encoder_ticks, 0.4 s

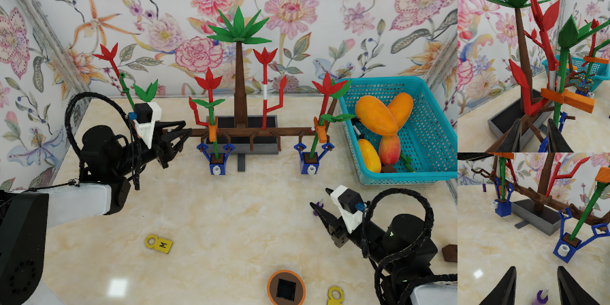R joints 12 81 6 64 -26 -16, 302 -168 116, 78 60 -17, 63 -75 20, 39. L joints -4 102 46 56 48 -1, 436 148 205, 61 -79 -1, -79 -61 2, 29. Camera -2 -1 710, 59 7 -80, 4 -100 -5
2181,2970,2121,2772,1754,1863,39,2003,3209,2567,2680,2596,2037,29

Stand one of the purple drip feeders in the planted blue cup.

1963,3197,2125,2847,1464,1828,40,2003,3210,2568,2689,2598,2038,30
